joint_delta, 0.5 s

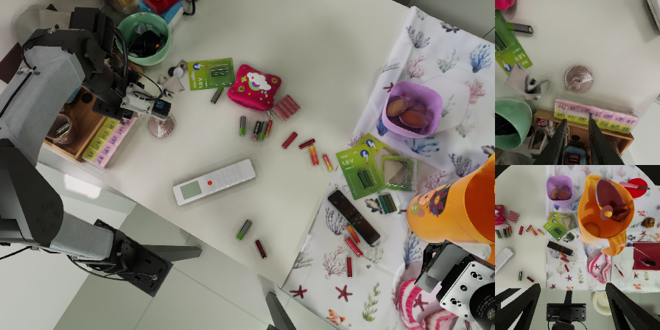R joints -13 77 98 -84 -7 -12, 276 -275 303, 45 1 -89, 1 -100 -1, 92. L joints 27 98 76 -64 6 107, 296 362 106, 12 -6 -99, -98 -17 -10, 31. Camera 155 -8 758, 22 13 -97, 49 -87 0

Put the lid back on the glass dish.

R500500500500500500501 L454498437583513548501
